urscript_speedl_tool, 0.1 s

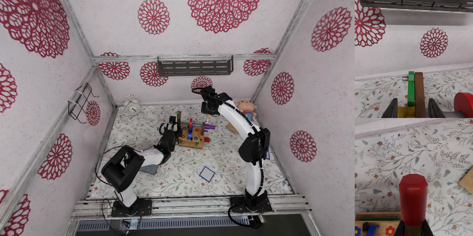R 188 670 621, 10 82 56, 98 1 -18, 14. L -16 671 543, 19 2 98, 98 -1 -19, 34. Camera 891, -1 77 64, 100 1 0

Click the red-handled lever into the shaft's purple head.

speedl(in_tool([-0.024, 0.007, 0.009, -0.01, -0.03, -0.01]), a=5) # right
rq_move(254) # right
speedl(in_tool([0.000, 0.000, 0.000, 0.00, 0.00, 0.00]), a=5) # left
rq_move(166) # left
